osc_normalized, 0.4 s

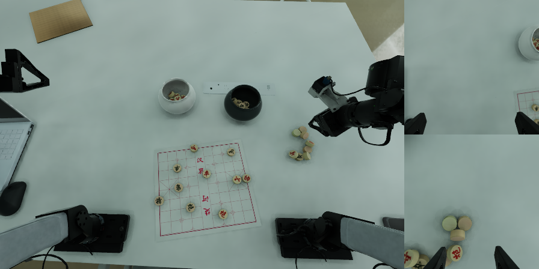R 313 -355 100, 37 5 -93, 50 -85 15, 52. L 271 354 308, 45 0 -89, 2 -100 1, 95. Camera 58 -3 561, 40 1 -92, 2 -100 -1

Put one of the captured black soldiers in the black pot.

[-0.012, 0.000, -0.075, 0.014, 0.036, -0.008, -0.09, 0.000, 0.000, 0.000, 0.000, 0.000, 0.000, -1.00]
